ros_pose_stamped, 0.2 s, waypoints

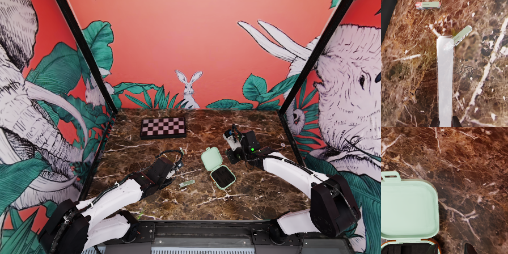R 339 -135 124, 55 31 -78, 54 -84 4, 22. L 248 180 84, 62 -7 -78, -68 -53 -50, 11. Camera -121 55 880, 63 0 -78, 1 -100 1
right_pose: {position: {x: 0.3392, y: -0.1349, z: 0.1242}, orientation: {x: -0.903, y: -0.270, z: -0.325, w: 0.076}}
right_gripper: {position: 0.0219}
left_pose: {position: {x: 0.2477, y: 0.1798, z: 0.0842}, orientation: {x: -0.820, y: 0.465, z: -0.307, w: 0.130}}
left_gripper: {position: 0.0109}

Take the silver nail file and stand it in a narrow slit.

right_pose: {position: {x: 0.3236, y: -0.0996, z: 0.1304}, orientation: {x: -0.900, y: -0.329, z: -0.266, w: 0.107}}
right_gripper: {position: 0.0221}
left_pose: {position: {x: 0.2681, y: 0.1517, z: 0.1044}, orientation: {x: -0.738, y: 0.520, z: -0.391, w: 0.180}}
left_gripper: {position: 0.0000}
